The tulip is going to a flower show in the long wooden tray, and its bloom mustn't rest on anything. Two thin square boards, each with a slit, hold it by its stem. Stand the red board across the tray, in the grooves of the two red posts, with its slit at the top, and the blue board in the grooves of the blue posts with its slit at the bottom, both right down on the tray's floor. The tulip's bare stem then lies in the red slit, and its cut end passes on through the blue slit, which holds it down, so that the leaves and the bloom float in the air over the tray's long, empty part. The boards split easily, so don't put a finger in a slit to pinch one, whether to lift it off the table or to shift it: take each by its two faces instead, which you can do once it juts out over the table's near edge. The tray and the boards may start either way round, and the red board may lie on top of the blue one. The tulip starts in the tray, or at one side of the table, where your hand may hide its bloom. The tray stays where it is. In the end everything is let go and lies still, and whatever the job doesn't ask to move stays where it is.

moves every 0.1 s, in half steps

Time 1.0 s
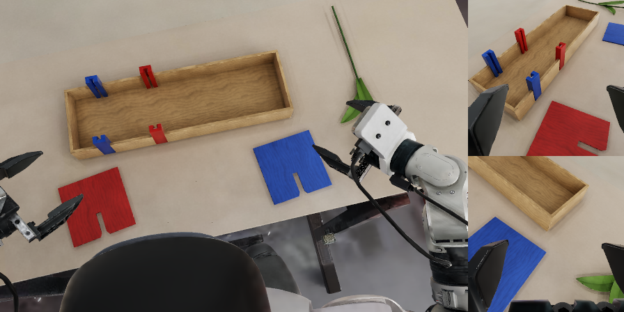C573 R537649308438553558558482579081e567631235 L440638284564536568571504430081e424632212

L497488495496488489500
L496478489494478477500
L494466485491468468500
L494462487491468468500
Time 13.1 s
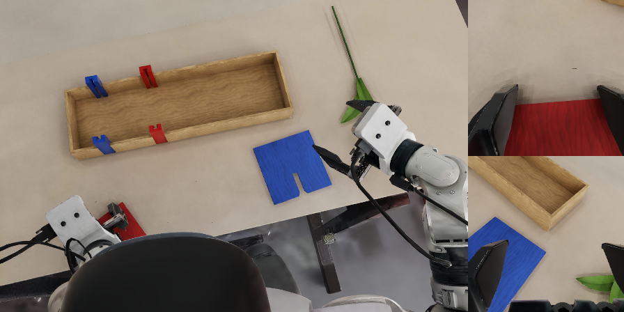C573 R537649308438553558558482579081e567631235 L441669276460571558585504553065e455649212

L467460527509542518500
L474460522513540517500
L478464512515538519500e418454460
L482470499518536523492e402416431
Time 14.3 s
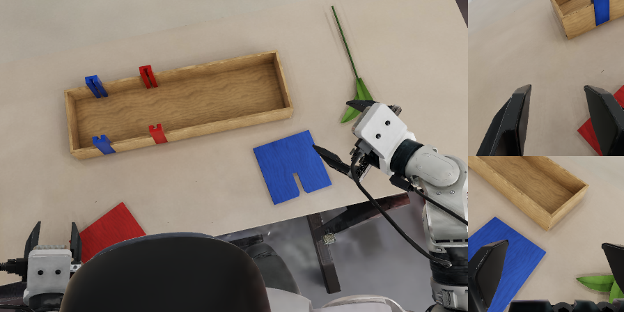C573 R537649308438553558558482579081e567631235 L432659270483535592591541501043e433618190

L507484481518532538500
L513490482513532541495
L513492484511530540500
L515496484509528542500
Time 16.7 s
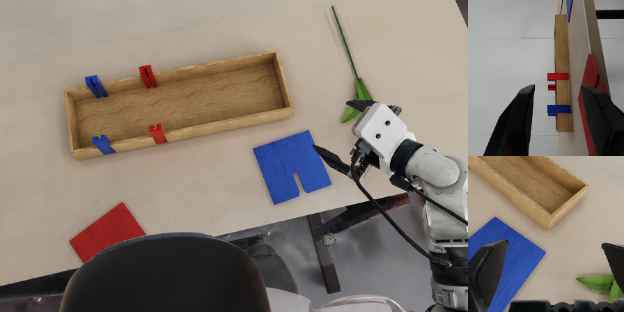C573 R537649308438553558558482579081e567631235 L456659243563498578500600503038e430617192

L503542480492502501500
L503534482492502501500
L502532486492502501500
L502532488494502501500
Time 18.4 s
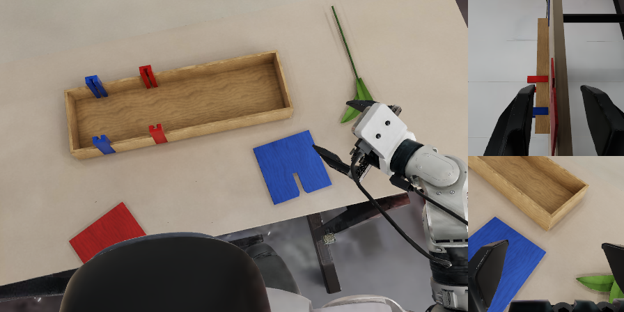C573 R537649308438553558558482579081e567631235 L456671242563501577499600499038e432626195

hold
hold
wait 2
L493500517
L488500534
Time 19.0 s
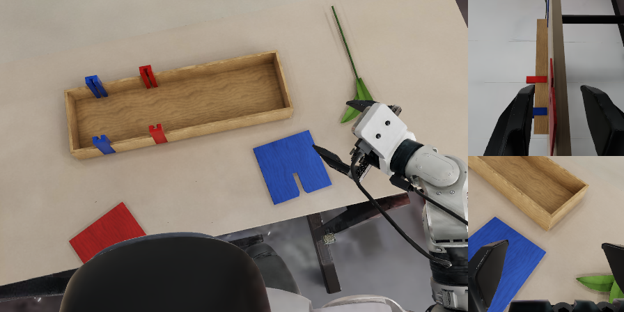C573 R537649308438553558558482579081e567631235 L456671242564502577499600499038e432627196

L482500548
L479498553
L476498555
L478498555
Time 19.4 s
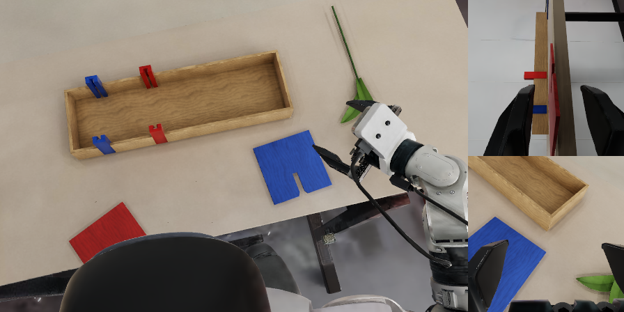C573 R537649308438553558558482579081e567631235 L453671250565501576499600499038e429628199

L483498538500496500478
L488498520500496500478
L492498511502496500487
L494496509
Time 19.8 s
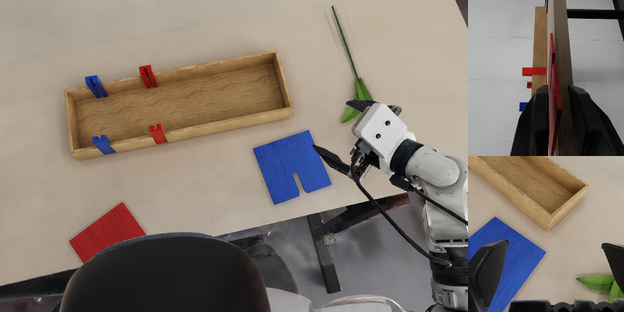C573 R537649308438553558558482579081e567631235 L452671253564502577500600497016e428629201

L494496509
L494496509
L497498508
L497498506502500500484
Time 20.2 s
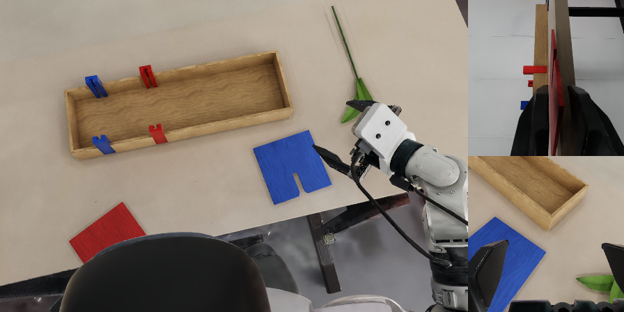C573 R537649308438553558558482579081e567631235 L452671254564501577500600499011e428629201

L498500502500500500484
L498500500500500500494
hold
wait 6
L500456500
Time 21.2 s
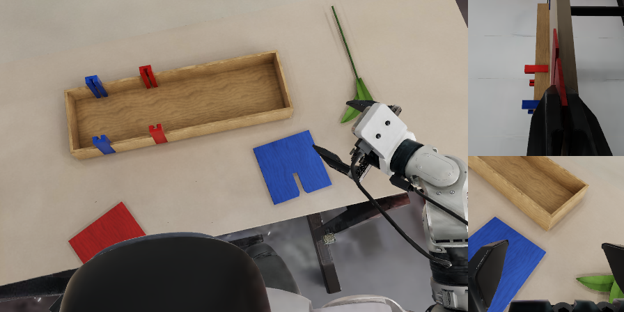C573 R537649308438553558558482579081e567631235 L451670254564502577499600498003e428628201

L500412500
L503416507
L507444519511498494498
L504478515509498495498
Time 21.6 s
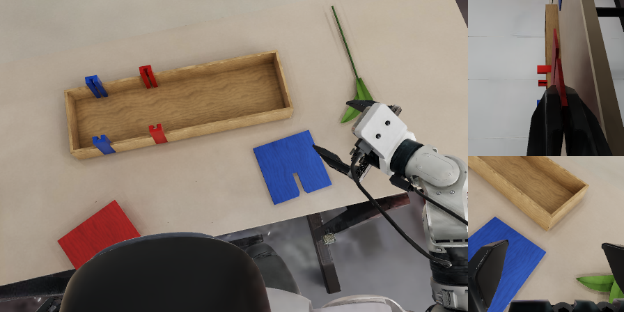C573 R537649308438553558558482579081e567631235 L451661253564503577498600497003e425619198

L503488507
L501492504
L501492504
L502494502
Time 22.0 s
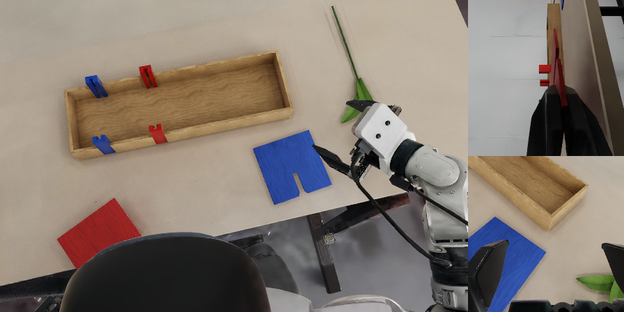C573 R537649308438553558558482579081e567631235 L451661254564503577498600498003e425619198

L502494502
L502496500
hold
hold
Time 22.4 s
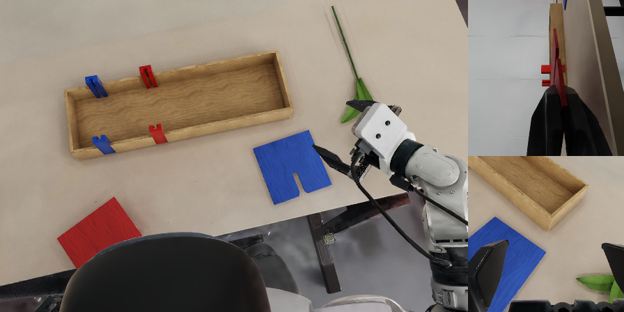C573 R537649308438553558558482579081e567631235 L451660254564501577499600499003e425619198

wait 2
R478494498500490512500 L502484525492496486498
R456488497500480524500 L504468549485492471498
R438484495500472535500 L507458568480490460498
R432484492498470536500 L508454570479488458498
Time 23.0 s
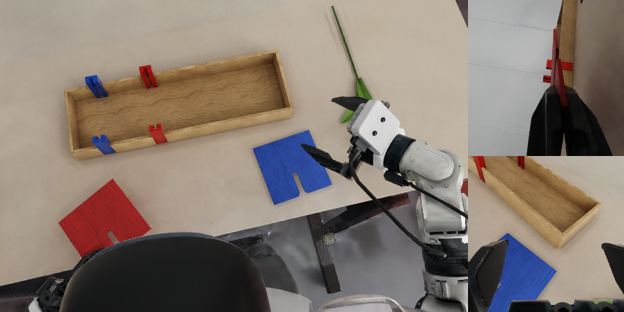C573 R530647309426544551552488585081e566633238 L452655262560498580516598491003e424619200

R433484490498470536500 L508454570479488458498
R433484490498470536500 L508452570479488458498
R433482490498470538500 L508452572479488456498
R435482491498470538500 L509454568479490456498
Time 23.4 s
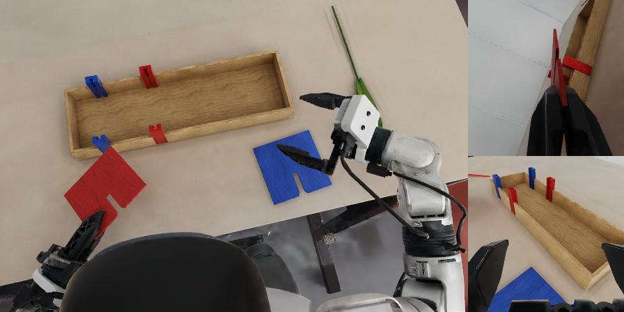C573 R519644308411527537538498592081e562637243 L453647274552494585540590482003e422620203

R457488493498480524500 L509454568477490456498
R477494494498490512500 L509454568477488457498
R491498494499494504500 L509456568477488457498
R492496497 L511456569479488456498
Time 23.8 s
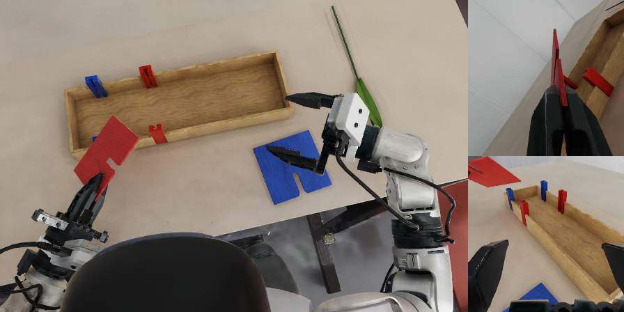C573 R516643307408522532533502594081e560638245 L455639286544492590563574476003e420622208

R494496497 L511458567479488458498
R494494499 L513460565477488457498
R494494499 L514464561477486459498
R496496499 L516464562477486459498
